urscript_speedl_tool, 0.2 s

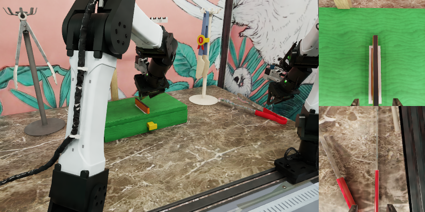R 455 343 869, -17 85 50, 95 1 31, 28. L -47 276 757, -29 78 56, 87 -2 48, 34. Camera 410, 0 38 92, 100 0 0

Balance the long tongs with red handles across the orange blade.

speedl(in_tool([-0.002, 0.015, -0.001, -0.01, 0.00, -0.01]), a=5) # right
rq_move(176) # right
speedl(in_tool([0.000, 0.000, 0.000, 0.00, 0.00, 0.00]), a=5) # left
rq_move(161) # left
